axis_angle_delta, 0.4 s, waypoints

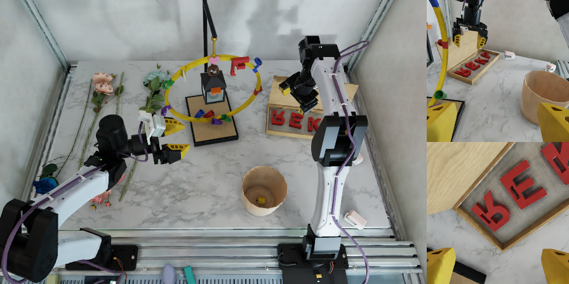R 471 -286 131, 13 7 -99, -80 -59 -15, 69. L 269 65 238, 24 -97 -7, -96 -25 10, 62. Camera -158 -9 950, 50 -1 -87, -1 -100 1

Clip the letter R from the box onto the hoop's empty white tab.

right position: 1.7 2.4 1.0; rotation: 0.12 -0.06 -0.99 39.0; gripper: 6.9
left position: -1.5 1.1 6.0; rotation: -0.19 -0.28 -0.94 16.7; gripper: 6.4
